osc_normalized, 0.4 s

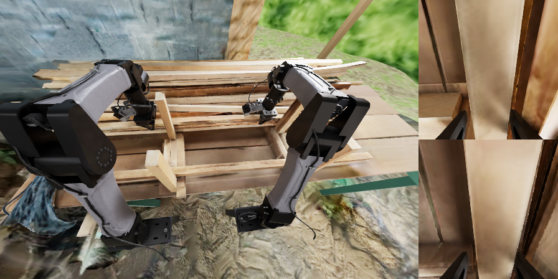R 426 -315 98, 3 2 -100, 100 3 3, 55. L 415 212 108, 3 1 -100, 100 2 3, 51. Camera 53 8 551, 50 -10 -86, -10 -99 5

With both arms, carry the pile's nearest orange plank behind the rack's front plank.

[0.000, -0.001, 0.002, 0.000, 0.000, 0.000, -0.17, -0.002, -0.005, 0.000, 0.000, 0.000, 0.000, -0.10]
